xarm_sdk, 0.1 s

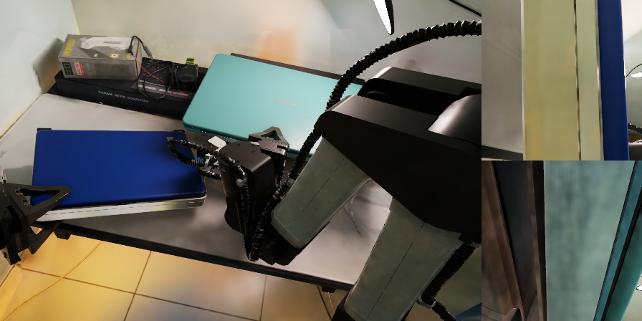R 332 -186 96, 86 -48 -16, 17 -3 98, 55. L 264 164 80, 55 -80 -24, 13 -20 97, 40. Camera -64 5 538, 62 -22 -75, -20 -97 11
right.set_servo_cartesian([332.3, -185.7, 95.9, 99.5, 3.2, 61.4])
right.set_gripper_position(496)
left.set_servo_cartesian([264.1, 164.2, 79.8, 103.8, -0.6, 34.1])
left.set_gripper_position(359)

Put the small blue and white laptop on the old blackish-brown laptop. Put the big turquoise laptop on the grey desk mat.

right.set_servo_cartesian([336.7, -192.0, 103.3, 99.0, 1.8, 63.8])
right.set_gripper_position(501)
left.set_servo_cartesian([267.2, 161.5, 106.9, 98.5, -7.8, 30.6])
left.set_gripper_position(0)
